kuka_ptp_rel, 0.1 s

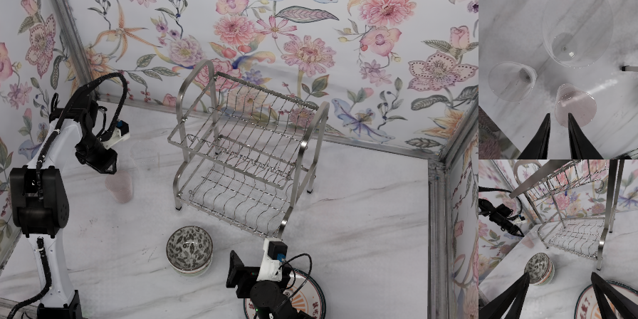R joints 64 43 25 -1 34 32, 207 -93 213, 85 46 -27, 36 -86 -36, 88. L joints 11 118 102 -68 12 34, 421 361 110, 16 -16 -97, -40 -91 9, 25. Camera -251 -175 1204, 58 14 -80, 24 -97 0

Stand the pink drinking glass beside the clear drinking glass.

R: GRIP(89.0)
L: PTP_REL {A1 1.39, A2 -2.67, A3 -0.60, A4 -2.20, A5 0.13, A6 1.43}
L: GRIP(25.8)
